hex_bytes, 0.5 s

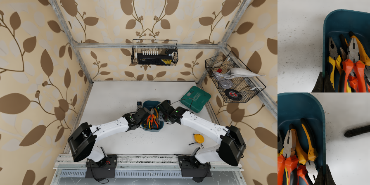R 173 765 385, -8 89 45, 98 15 -13, 3. L 17 763 392, 20 75 63, 98 -17 -12, 3. Camera 896, 0 78 63, 100 1 0

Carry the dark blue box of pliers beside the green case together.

81A80480A8077F77FCFFF81781181D8067F580FFFF
